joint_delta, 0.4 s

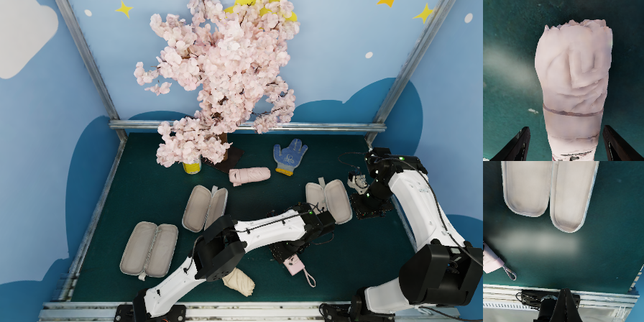R joints 0 85 79 -83 -1 -13, 248 -322 173, -1 0 -100, 15 -99 0, 0. L joints -67 137 118 -74 -7 -97, 190 -102 38, 8 9 -99, 51 -86 -4, 72. Camera -122 67 891, 63 -3 -78, -1 -100 3

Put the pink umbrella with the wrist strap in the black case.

L509498460555506510499
